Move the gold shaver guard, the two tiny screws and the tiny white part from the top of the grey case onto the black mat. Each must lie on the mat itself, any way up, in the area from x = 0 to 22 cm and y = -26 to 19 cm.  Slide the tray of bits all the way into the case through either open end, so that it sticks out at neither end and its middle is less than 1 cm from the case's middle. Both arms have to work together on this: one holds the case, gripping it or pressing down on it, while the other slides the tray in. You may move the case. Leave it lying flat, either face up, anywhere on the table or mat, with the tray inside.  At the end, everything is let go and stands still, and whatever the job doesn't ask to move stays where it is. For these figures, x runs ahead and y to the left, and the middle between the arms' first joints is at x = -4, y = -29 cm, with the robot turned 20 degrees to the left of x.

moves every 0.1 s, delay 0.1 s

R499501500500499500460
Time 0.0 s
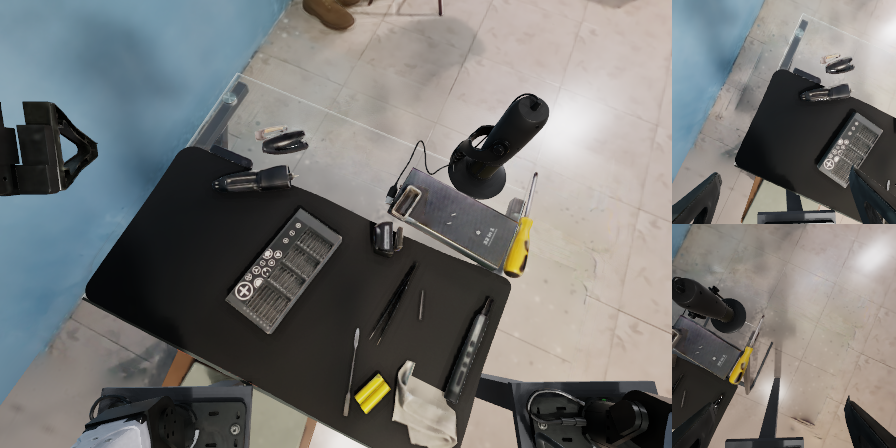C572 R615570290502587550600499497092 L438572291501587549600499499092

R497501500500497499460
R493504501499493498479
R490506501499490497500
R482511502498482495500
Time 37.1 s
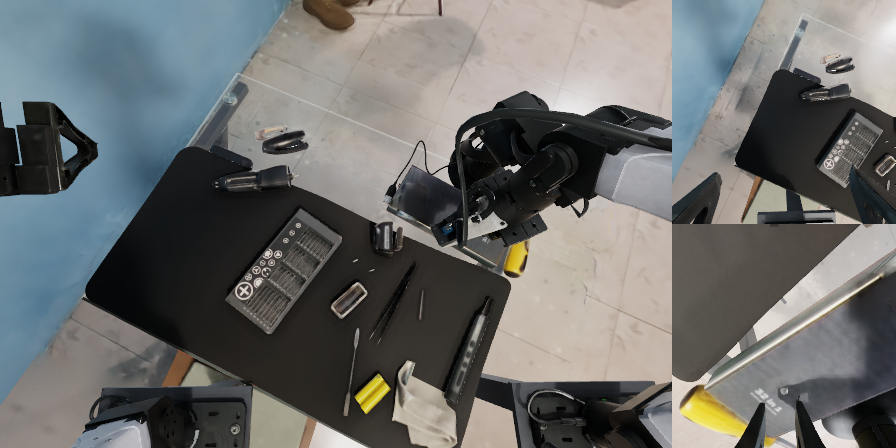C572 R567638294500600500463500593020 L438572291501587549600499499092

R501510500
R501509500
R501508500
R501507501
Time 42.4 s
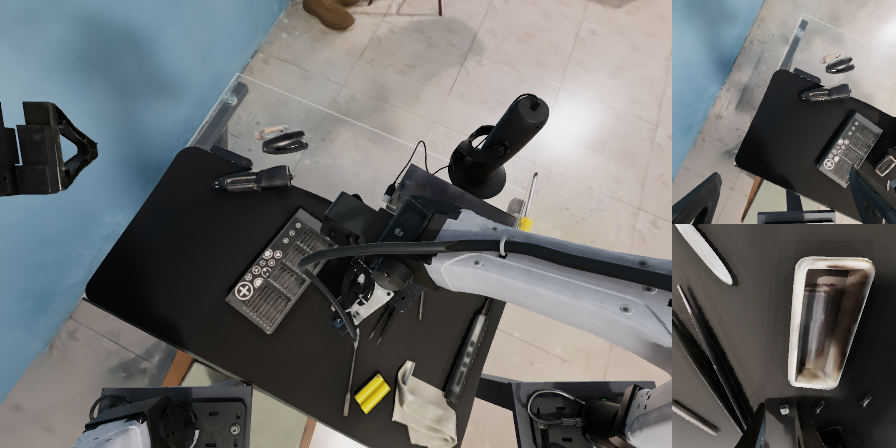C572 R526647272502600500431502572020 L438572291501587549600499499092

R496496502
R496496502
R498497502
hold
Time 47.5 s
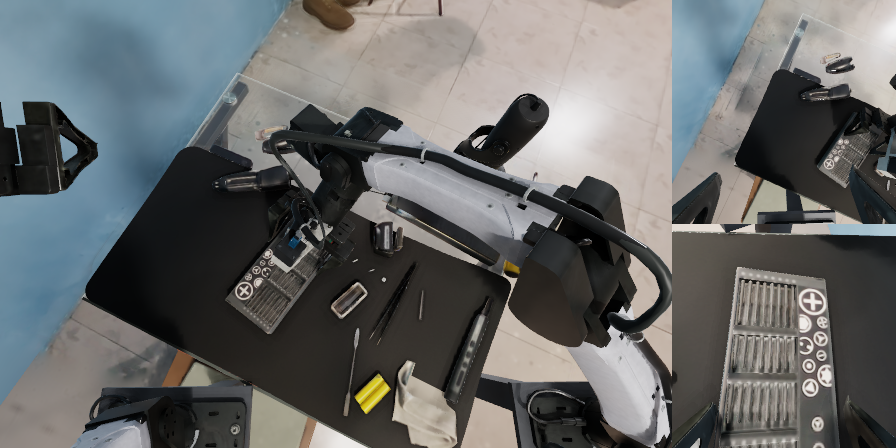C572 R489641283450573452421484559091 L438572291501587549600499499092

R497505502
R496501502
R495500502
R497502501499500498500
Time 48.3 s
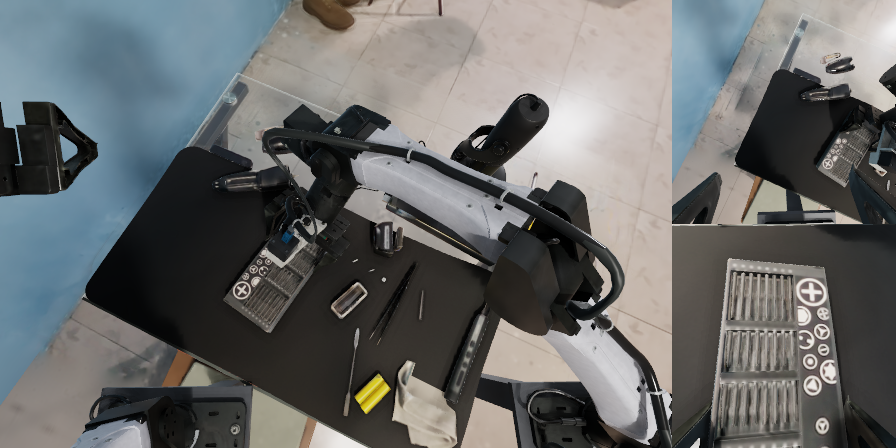C572 R488644284453573450420488559091 L438572291501587549600499499092

R500505498496500494500
R500505498497500494500
R500506498497500494500
R501505498498500495500
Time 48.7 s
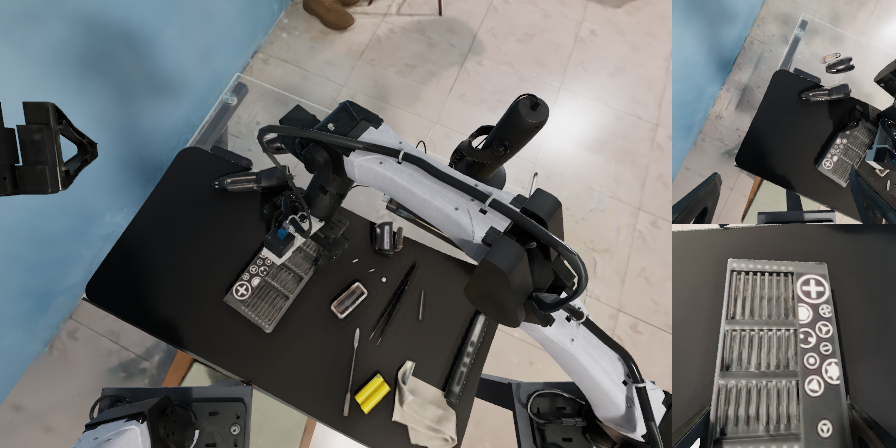C572 R488644284456573447420495560091 L438572291501587549600499499092

R500506499499500496500
R500505498499500496500
R500503499499500496500
R500503499500500496500
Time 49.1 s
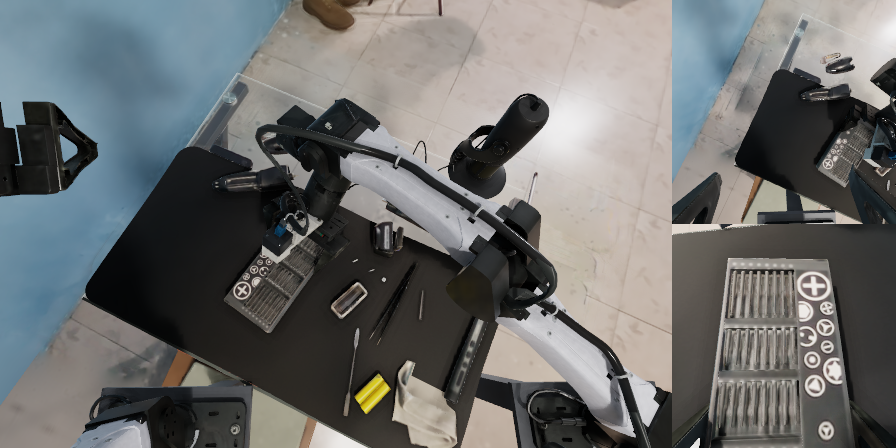C572 R488645284458573445420498560091 L438572291501587549600499499092

R501503499500500496500
R501503499500500496500
R501503499500500496500
R501502500
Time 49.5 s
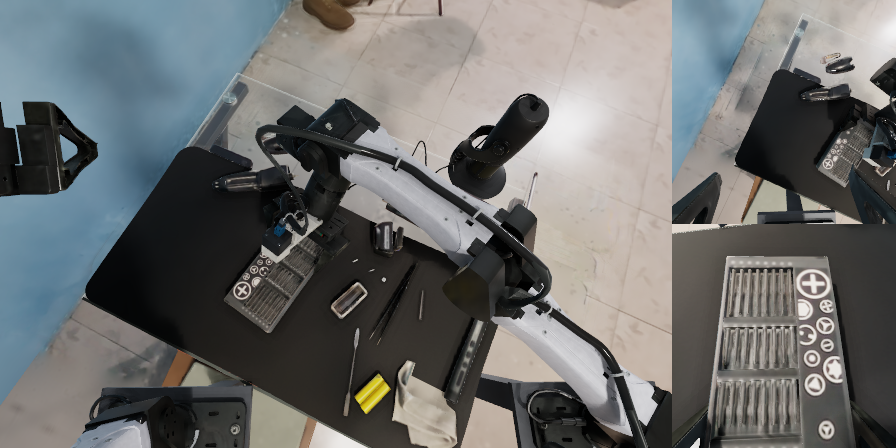C572 R488645284459573446420499560091 L438572291501587549600499499092

hold
hold
hold
hold
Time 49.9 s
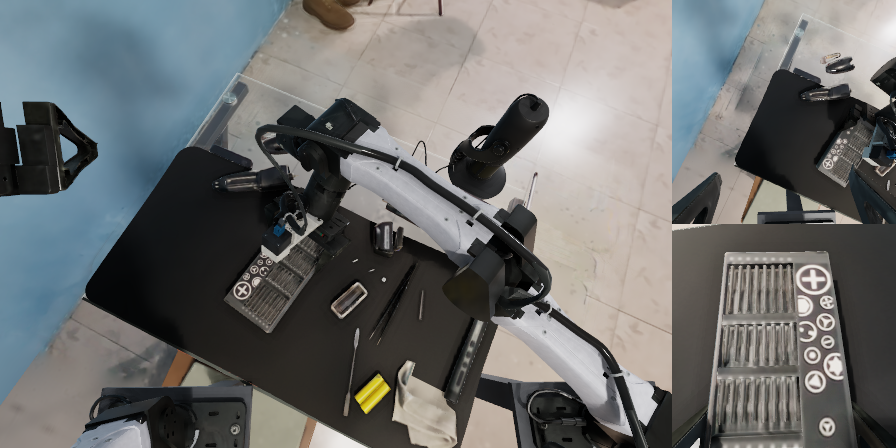C572 R489646284459574446421500561091 L438572291501587549600499499092

hold
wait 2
R499500499500500500460
R499500498500500500460
R499500499500500500460
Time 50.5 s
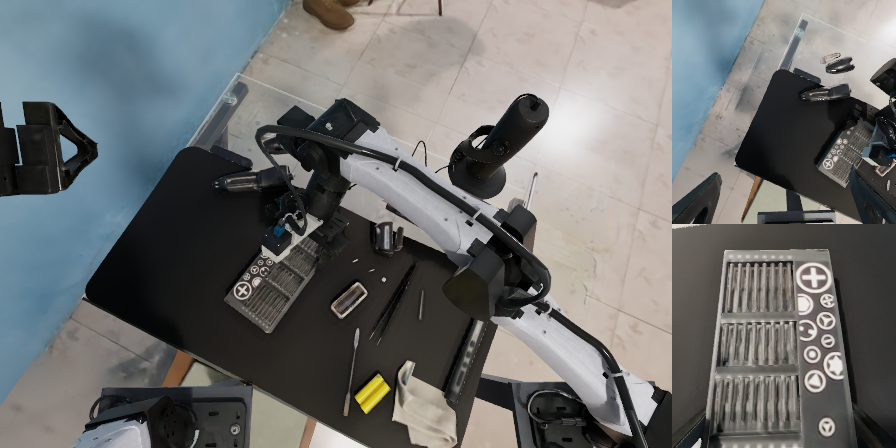C572 R489646284460574447421501561090 L438572291501587549600499499092

R499500499500500500460
R499500499500500500460
R502494497501500501490
R507488493502500502490
R505488495502500502490
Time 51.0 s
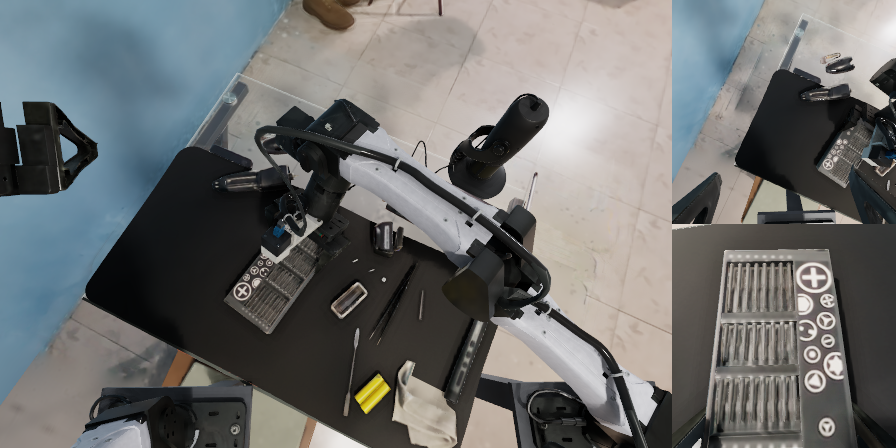C572 R489646284460574446421501561090 L438572291501587549600499499092

R512478490502500502490 L503502502500501499460
R513468490504500504490 L506503503499501498460
R516458490506500506490 L515509509498503495460
R517449491507500508490 L524514515496504491469
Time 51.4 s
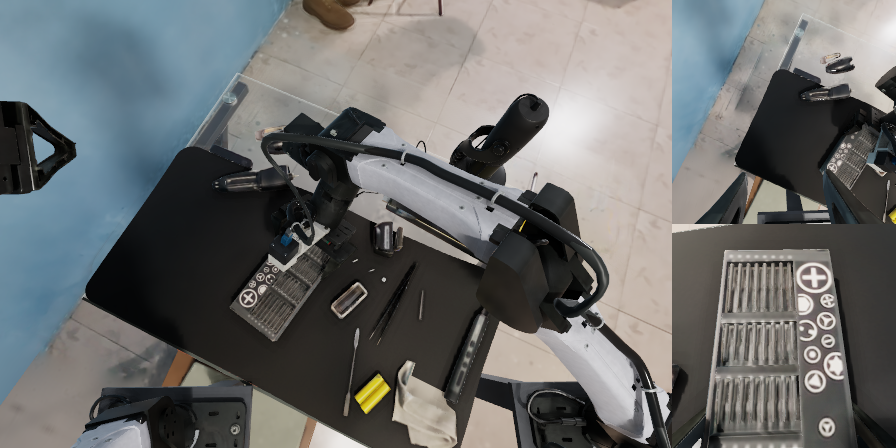C572 R492645281460575447421501561090 L438572291502587549600499499047

R522444493505507508490 L540523525493507485481
R529445495503513508490 L552530530491508481495
R544446496499521505490 L563535535490510477500
R556447499496527504490 L568537535489511475500
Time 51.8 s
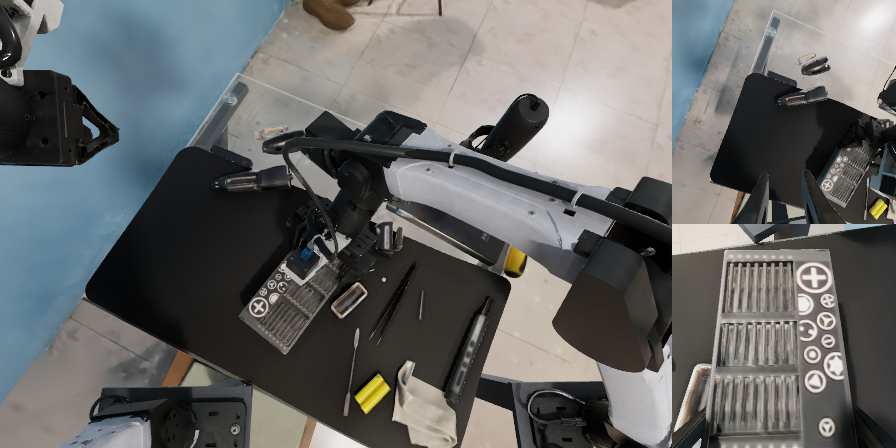C572 R499636276455576453424495565090 L450578300516589543599487490023

R563451503495529504490 L571538535487511473500
R564455503496528504490 L573538533486511472500
R566462502496529506490 L574537533486512471500
R568468503496530509490 L574532533487512470500
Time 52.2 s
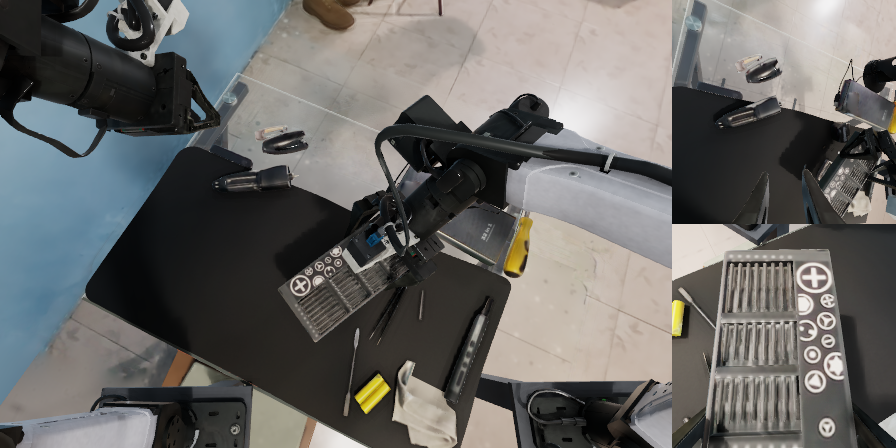C572 R520626277444576466446497584090 L470592313542586529591462482023

R572472504497530510490 L575530531488513469500
R572474504497529511490 L575529528489514468500
R571475503498527512490 L574532522489514469500
R570476502499526512490 L573535518489513470500
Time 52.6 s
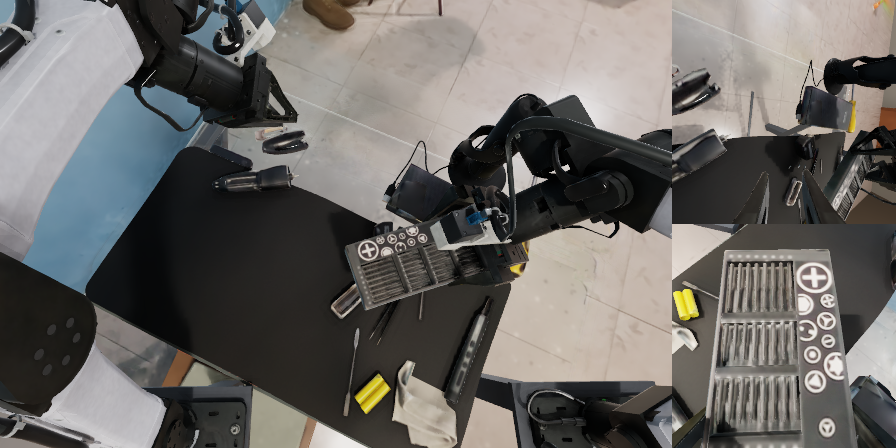C572 R546620280433573486478499598090 L492607324566574511574437477023

R566478500500523512490 L570537511488513470500
R561479500503521511490 L567538506487514470500
R548482500505516510490 L556533500488512474500
R537483500507512509490 L547528497490510477500
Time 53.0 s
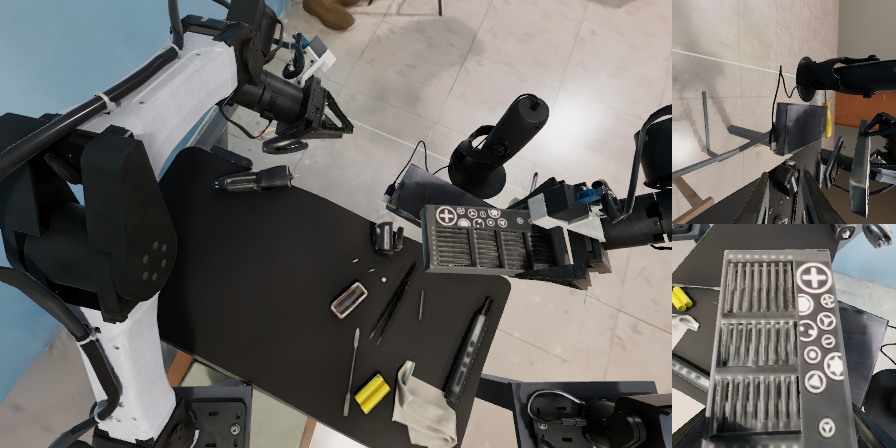C572 R570617282428570504509504599090 L512624330584555494552418476023

R523486499507507509490 L538518493493506484500
R516487498507505508490 L532514491496504489500
R509488497507503507490 L524512487495502493500
R506489497506502506490 L517518483492502497500
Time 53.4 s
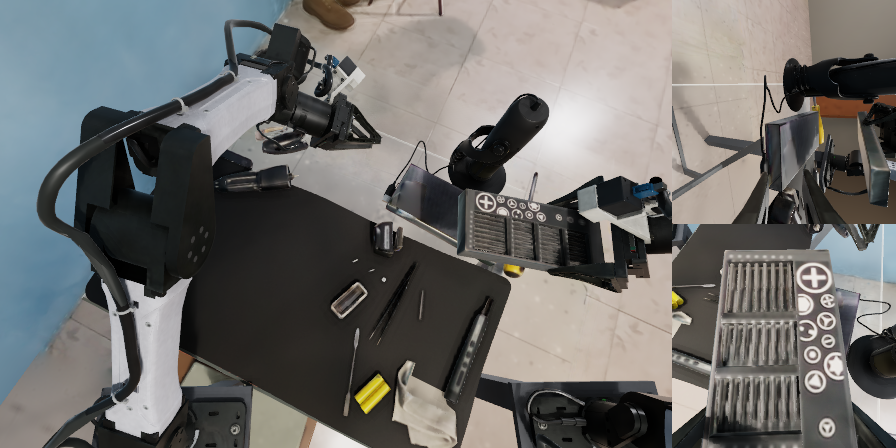C572 R580615283427568512520504598090 L524632330590542489538411473022

R502489497506501506490 L512517484491501498500
R500490498506501505490 L511515488494501498500
R498490498506501505490 L509515487493501499500
R498490498505501505490 L508514487494501499500
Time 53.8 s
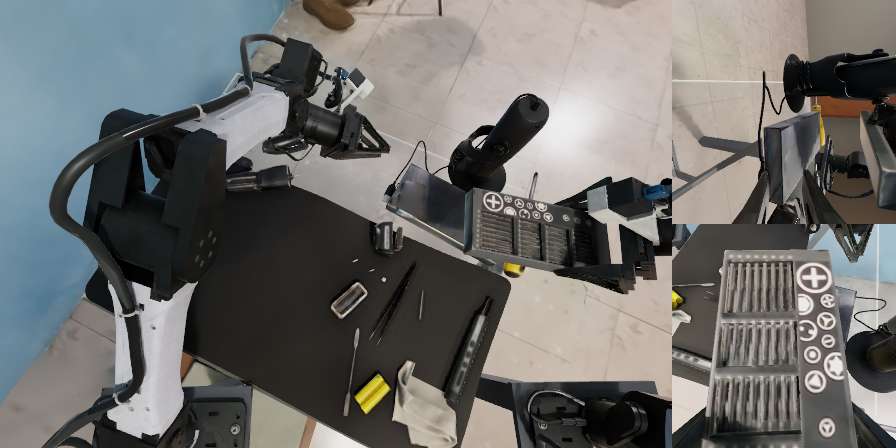C572 R581615282427567513520503598090 L528635328591541488537410475022

R498490498505501505490 L507514489495501499500
R498490498506501505490 L506513489495501499500
R498492498505500505490 L505511491495501499500
R498494498503500504490 L504509491495501499500
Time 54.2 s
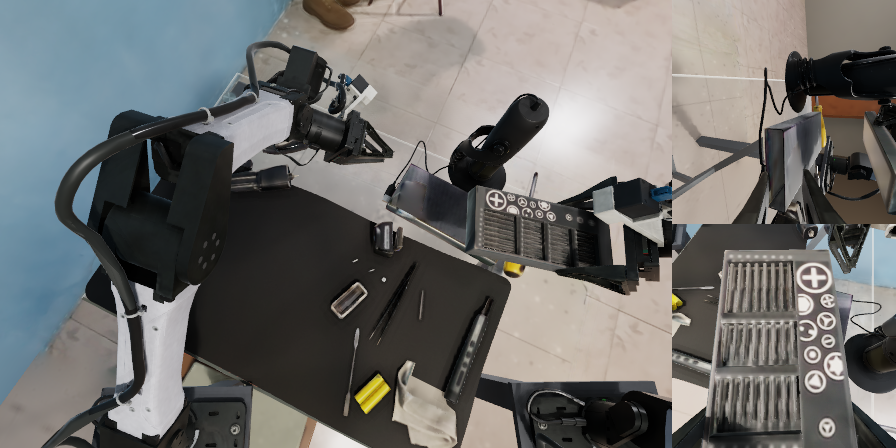C572 R581613282426565515521501598090 L529637327591540488537410476022

R498498499 L503508492495502499500
L503508492496502499500
L503508492496502499500
L503507493497502499500
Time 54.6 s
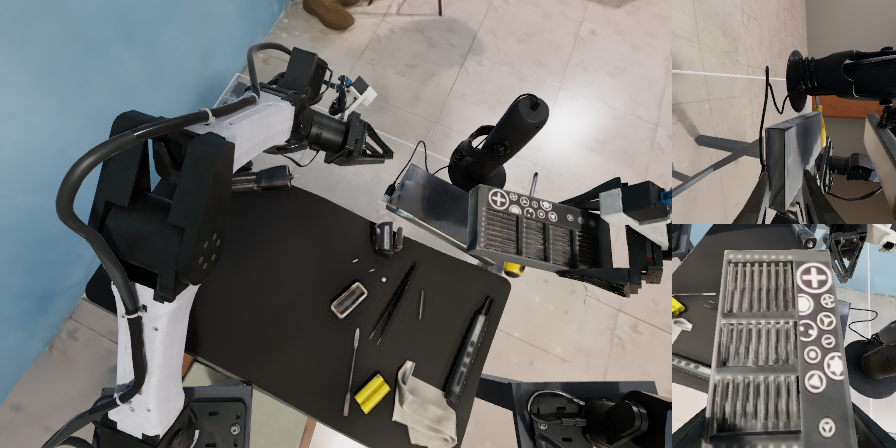C572 R581612282424562516521500598090 L529637327591540487537410478022

L503507493497502499500
L502505495
L501503497
L500501498
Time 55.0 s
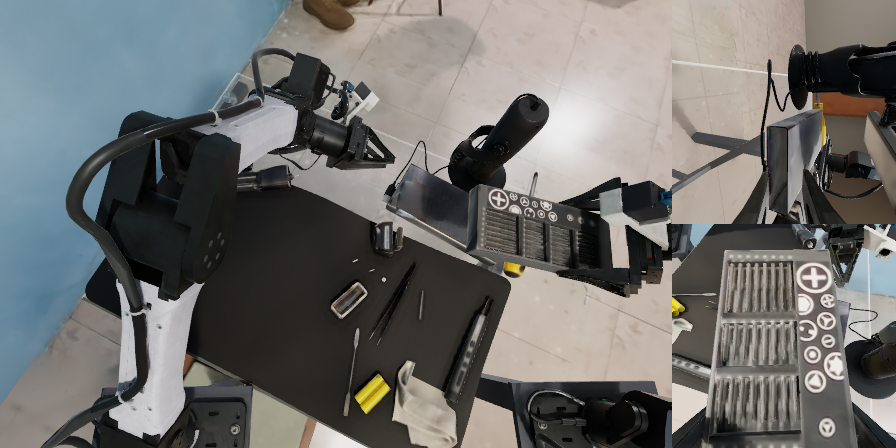C572 R581612282424562516521500598090 L530639325591539485536409479022

hold
hold
L503501498
L507502497
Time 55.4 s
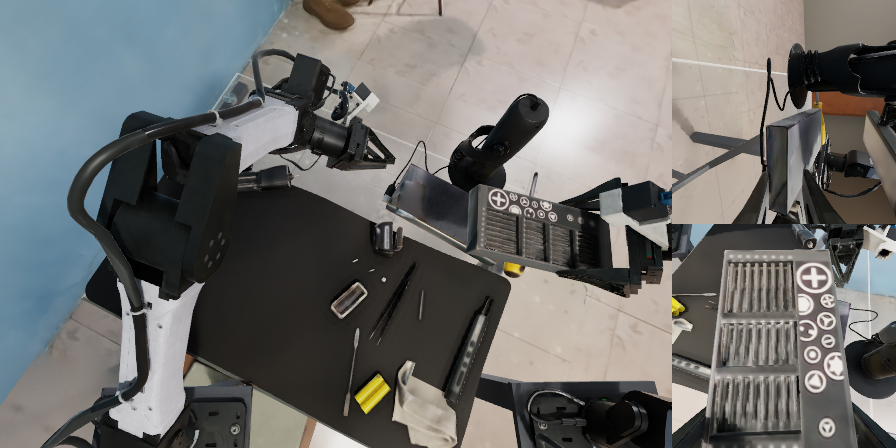C572 R581612282424562516521500598090 L530639325591539485535409479022

L511502497
L513502497
L511502498
L508503499498497502500
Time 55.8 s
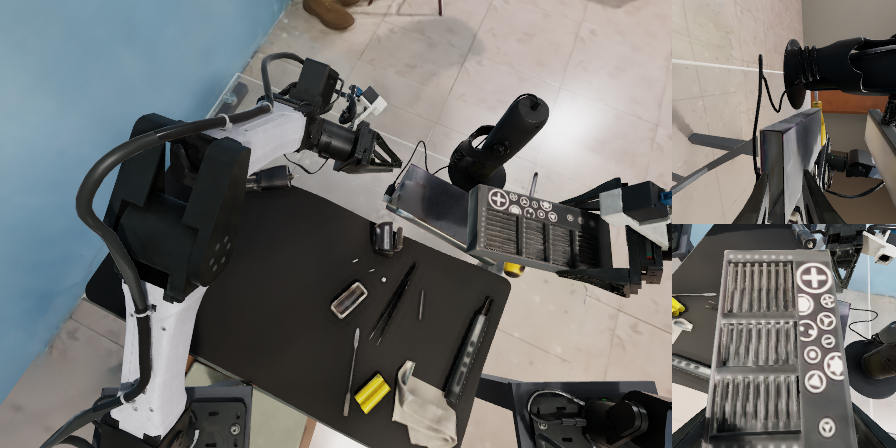C572 R581612282424562516521500598090 L534640323591538484534409478022

L506502500499497502500
L505502500499497502500
L506500501500497502500
L506499501501497502500
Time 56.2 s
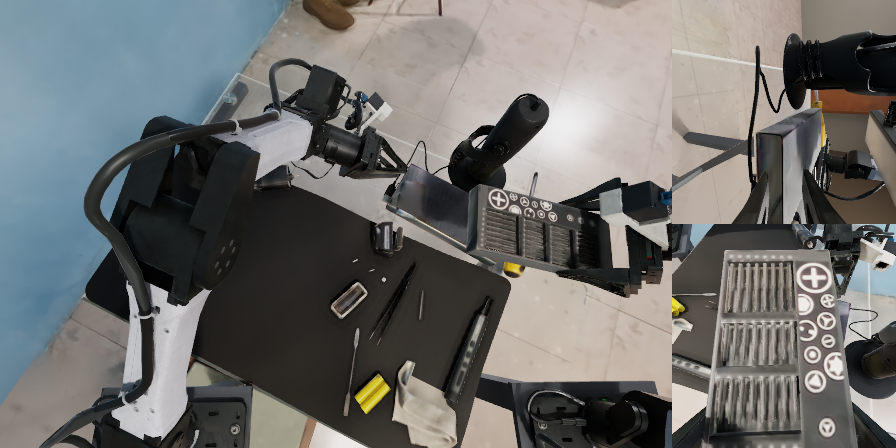C572 R581612282424562516521500598090 L536641321591537483534408480022

L506499501501497502500
L506498502501497502500
L505496503501497502500
L505496503502498502500
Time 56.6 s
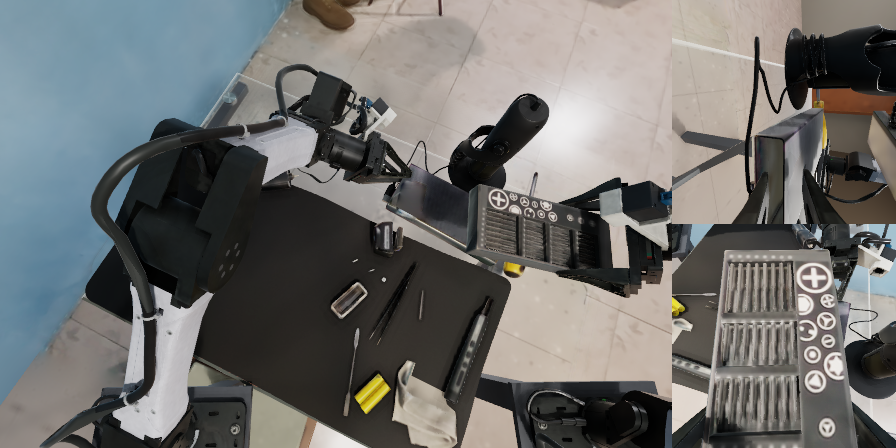C572 R581612282424562516521500598090 L538642320591537483534408481022

L505496503502498502500
L506496503503497502500
L504495504503497501500
L502495505502497502500
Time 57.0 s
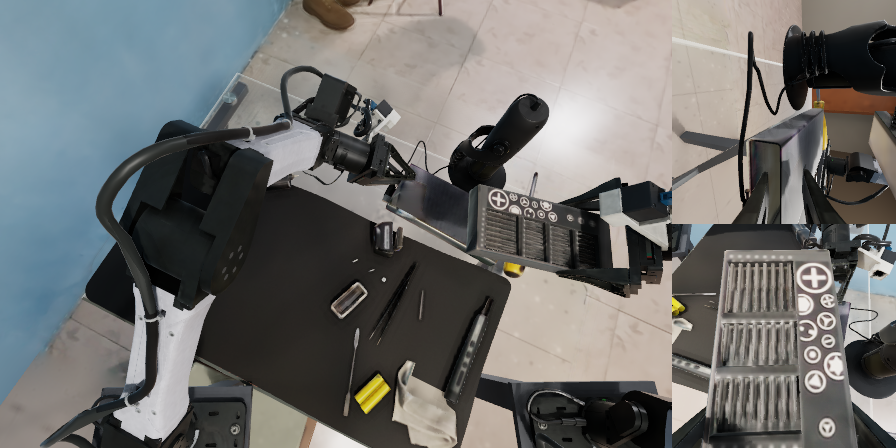C572 R581612281424562516521500598090 L540643319591537482534408481022

L500493506502497502500
L500492508503497501500
L500492507503497501500
L500492507503497501500
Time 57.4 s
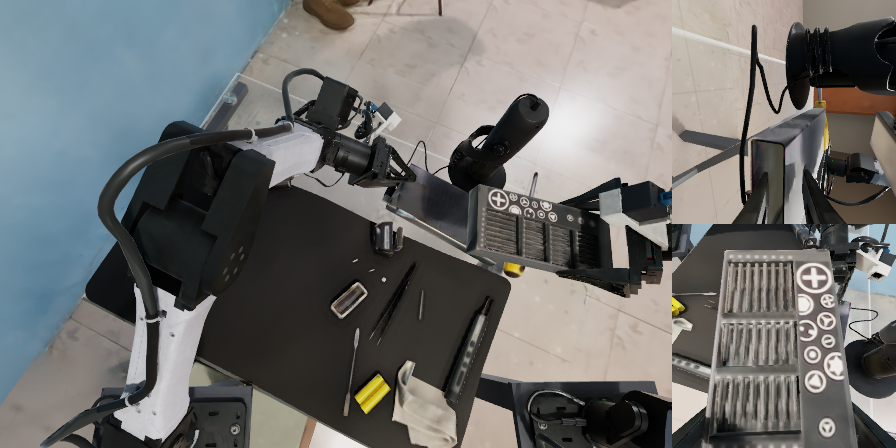C572 R581612281424563516521500598090 L540644318591538483535408481022

L500492506502498501500
L500492505503499501500
L500491505503499500500
L500491505503499500500
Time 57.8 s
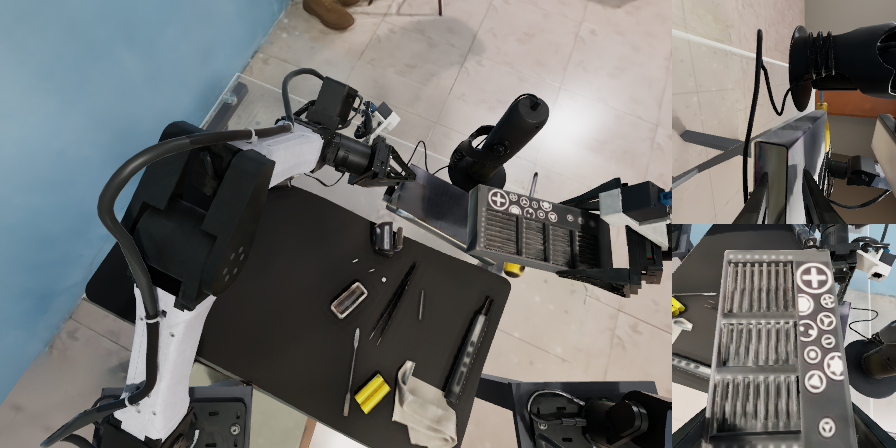C572 R581612281424563516521500598090 L540644319591539484536408482022

L500492504
L501493502
L501494501
L500496501
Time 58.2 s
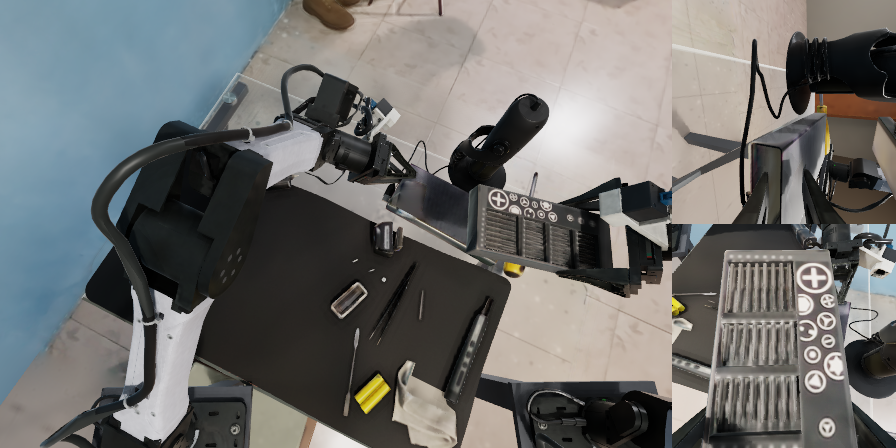C572 R581612281424563516521500598090 L540643320591540485537409481022

L501497501
L501497501
L501497501
L501497501
L501497501
L501497501
L500498500
hold
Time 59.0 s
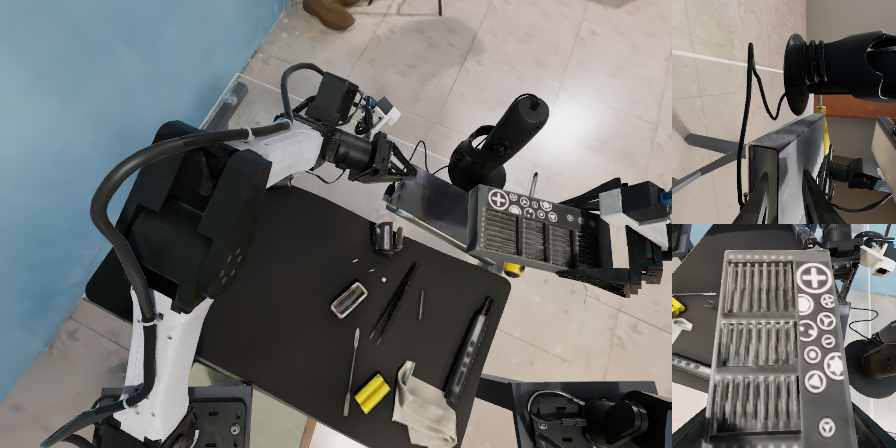C572 R581612281424563516521500598090 L540642320591540486537409480022

hold
hold
L500500499500500500478
L500500500500500500478
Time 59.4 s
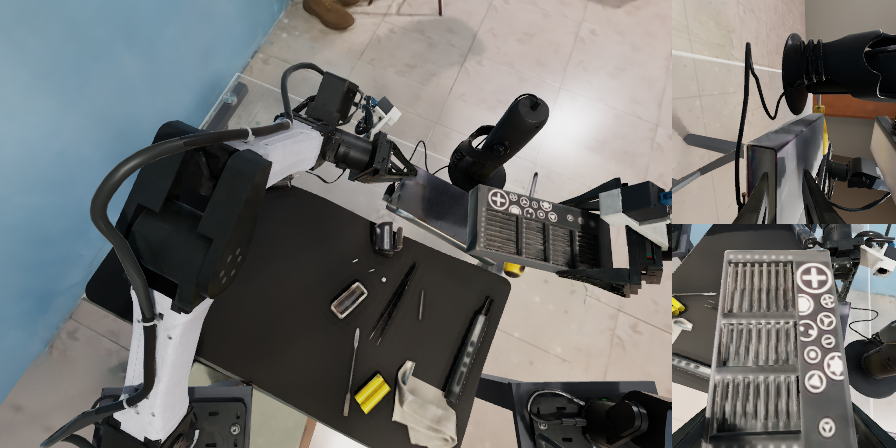C572 R581612281424563516521500598090 L540642320591539485536409480015

L500500500500500500493
L499504501500499501494
L499506501500499502494
L499503501499500500494
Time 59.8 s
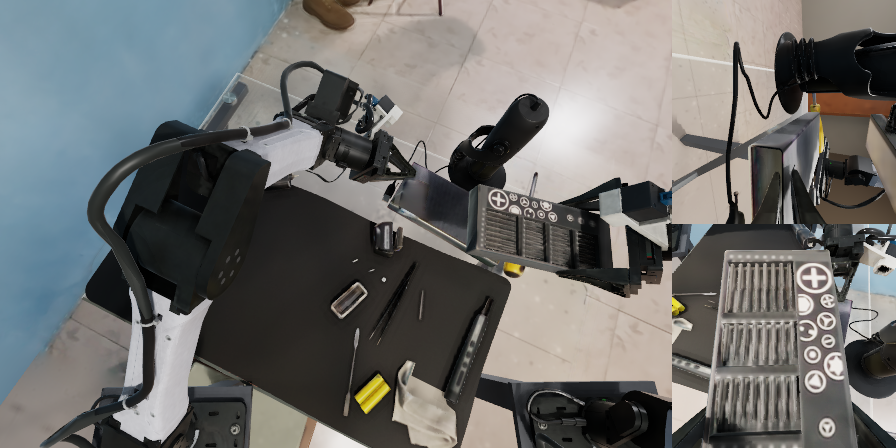C572 R581612281424563516521500598090 L541640320591538484534408480007

L499499501498500498494
L499492501495501494494
L499486500492502490494
L492480504491501488495
L484477508490501488495
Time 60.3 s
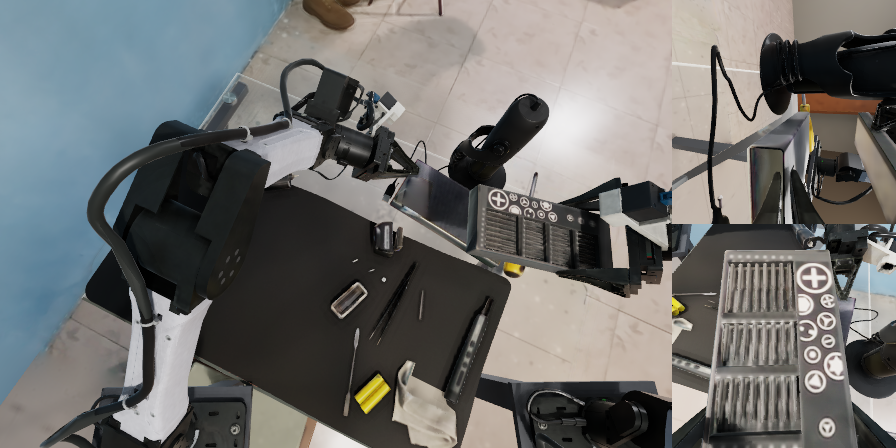C572 R581612281424563516521500598090 L542637320593531482528406481005

L468473515489499489500
L457466520490498489500
L448464518493493489500
L443462513494489489499
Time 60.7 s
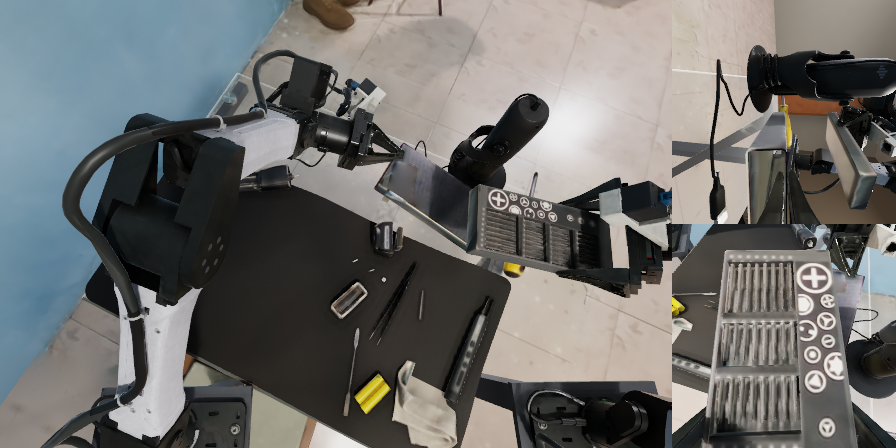C572 R581612281424563516521500598090 L532630326597520484518402489002

L436466496491487488499
L432477483483485489499
L435492465477485492499
L440502456473485494499
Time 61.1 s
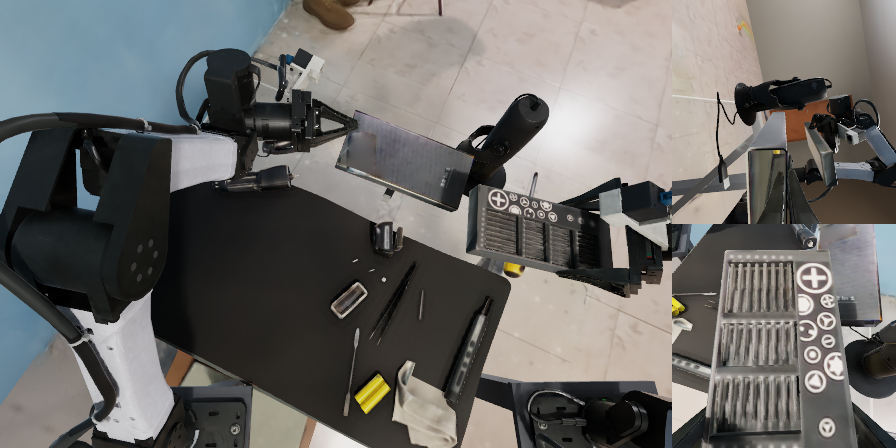C572 R581612281424563516521500598090 L511618329600506505507402479002

L454504449478486495499
L463502448484487497499
R500505501 L474503455488489498499
R499510502500501501490 L479503465492490499499
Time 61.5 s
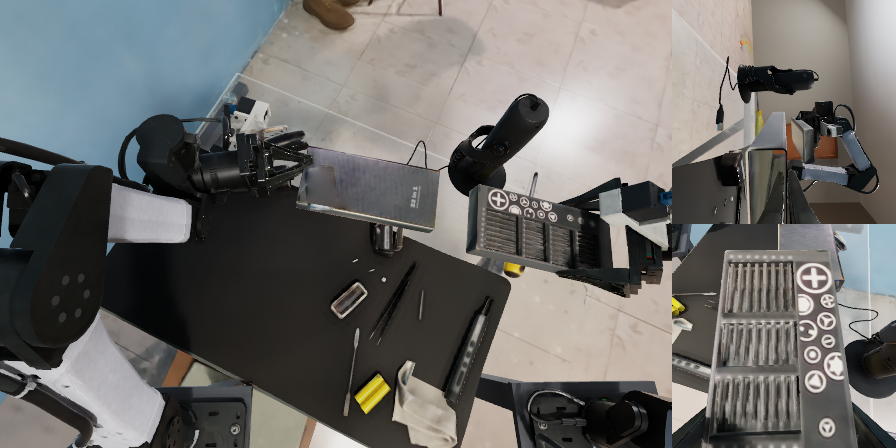C572 R581613281424563516521500598090 L496618312598503518504400495002

R497519504501502502490 L485504477495491500499
R496526505500503503490 L488505483495493500499
R495526503498503504490 L491504489497494500499
R494523502497503505490 L492504492498495500499
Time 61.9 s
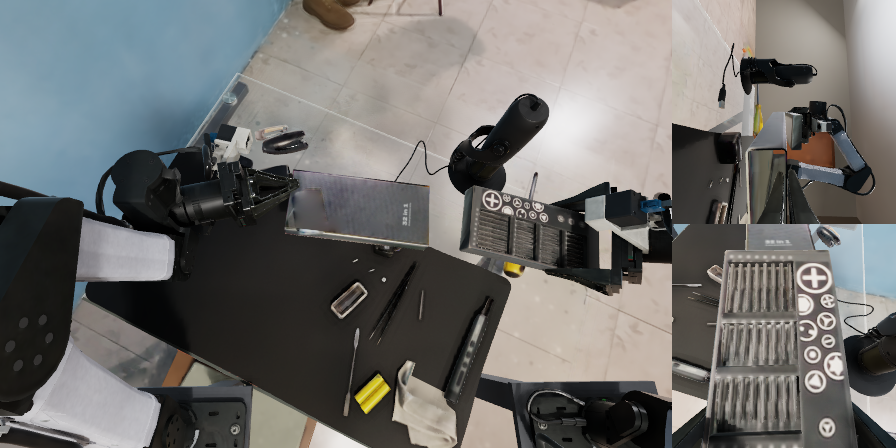C572 R581619283425562521523495597090 L492618303597504524504400499002

R493519502496502506490 L494504495497496500499
R492516501496501506490 L496504497497497500499
R492513500497501505490 L497504498498498500499
R492511500497500505490 L497505498497498500499
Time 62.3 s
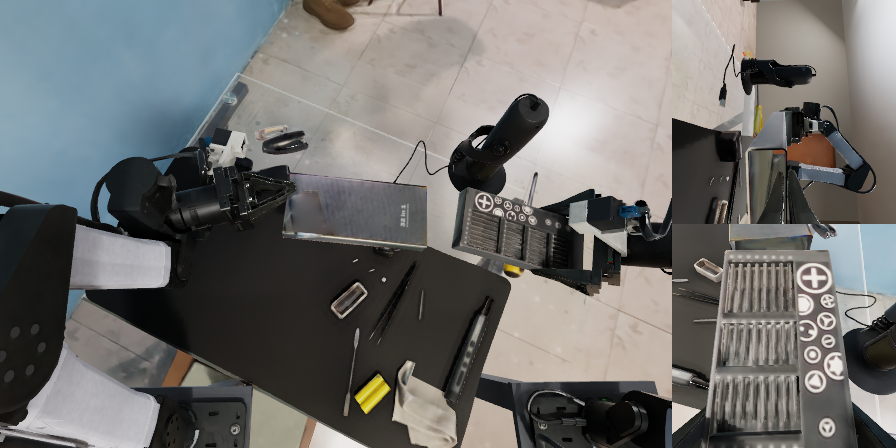C572 R581625285424561524527496596090 L491618302596504526504400498002

R493509500497500505490 L497505497497498500499
R493508500498500505490 L497505498497498500499
R494507499498500504490 L497504498
R494507499498499504490 L498502499
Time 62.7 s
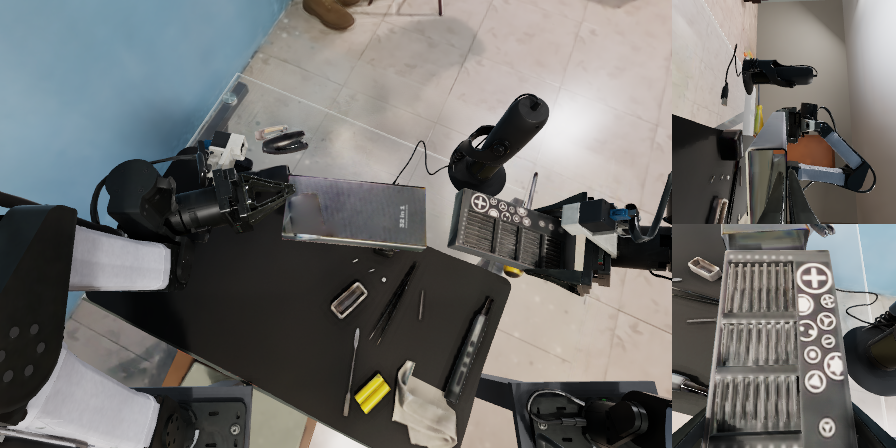C572 R580628285424559525528496596090 L490618302596504527504400500002

R494505500498499503490 L499502499
R494503499498499503490
R495502499498499503490
R495501499498499503490
